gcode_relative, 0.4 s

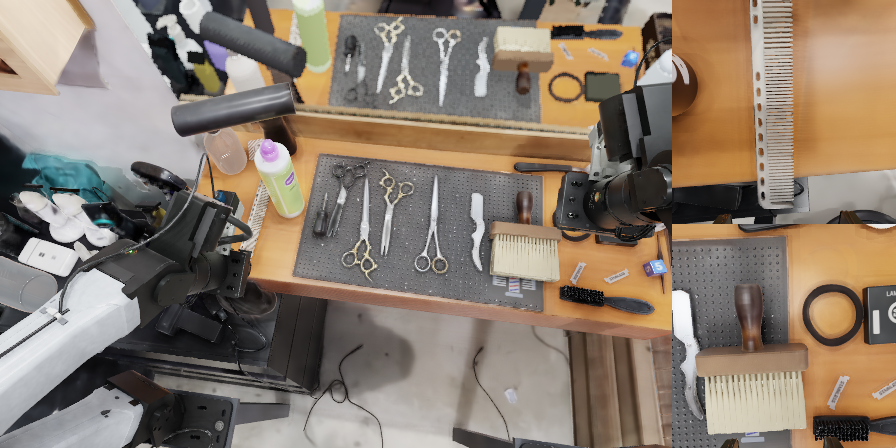R 334 -254 160, 33 -4 -94, -7 -100 2, 40. L 234 244 64, 35 -3 -94, -9 -100 0, 49. Camera 55 5 714, 38 12 -92, 13 -99 -7

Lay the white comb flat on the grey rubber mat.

T1 G91 G1 X-10.5 Y-4.2 Z3.7 A-0.3 B1.5 C-0.1 S40.3
T2 G91 G1 X0.2 Y-0.1 Z-0.6 A0.2 B0.1 C-0.1 S47.8
